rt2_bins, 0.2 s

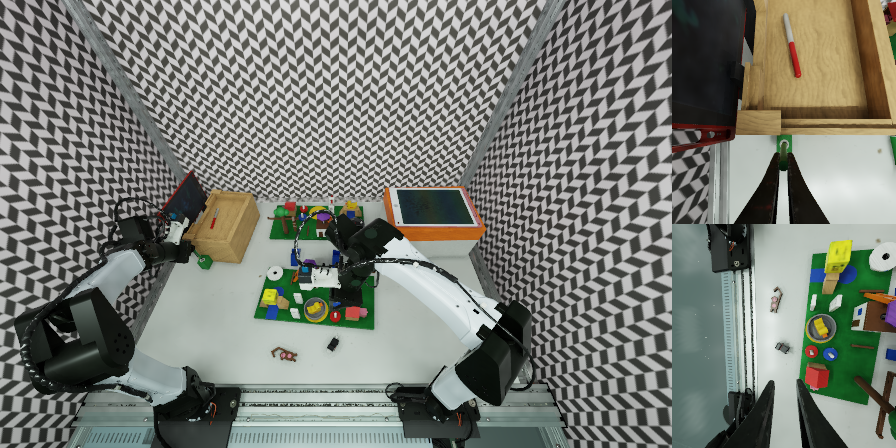R 188 -42 207, -19 40 -90, 98 0 -21, 21. L 406 430 129, 63 -6 -77, -12 -99 -2, 7. Camera -47 -54 795, 64 1 -77, 0 -100 -1

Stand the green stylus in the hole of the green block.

0 128 128 128 128 128 128 196 128 128 124 128 130 126 255
